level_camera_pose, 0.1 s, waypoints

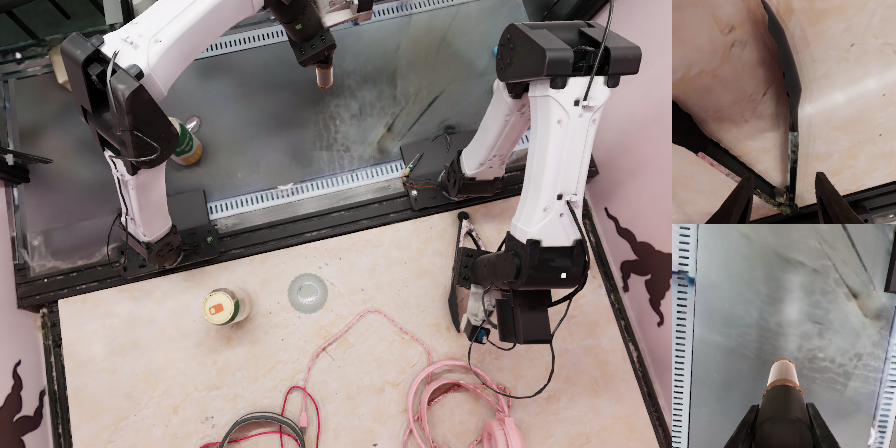R -23 600 416, 31 95 11, 34 0 -94, 33. L 248 689 19, -1 100 -2, -98 -1 20, 44. Camera 761, 0 99 16, 100 0 0
R494650354531595511534500406033 L562672255499600498402499520044

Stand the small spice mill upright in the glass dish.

R494648344531595510534499406028 L566665255500600500403500523045
